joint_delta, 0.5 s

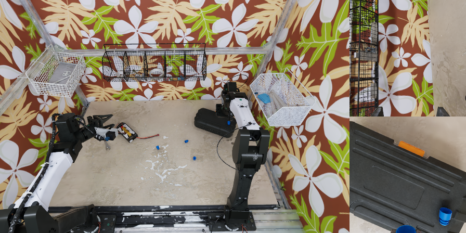R joints -3 117 109 -56 0 0, 495 -333 148, 42 -3 -91, -5 -100 1, 14. L joints 6 67 52 -8 39 96, 368 229 269, 76 -57 -31, -34 6 -94, 44. Camera -124 -64 874, 65 0 -76, -2 -100 -1

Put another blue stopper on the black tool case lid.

R473573542520506514486 L500500500500500500501
